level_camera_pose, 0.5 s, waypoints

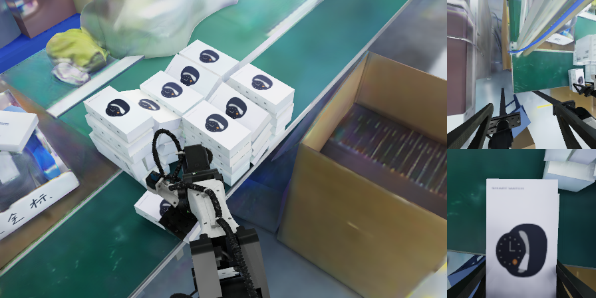R -109 856 485, -36 90 23, 52 -1 85, 79. L -460 615 120, -15 86 49, 63 -30 71, 94. Camera 912, 0 78 63, 100 1 0
R473714371464590523552499585079 L385654280485586549563470571094

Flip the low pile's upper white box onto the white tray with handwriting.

R471702370460588525558504581070 L401655290505574567555442560094
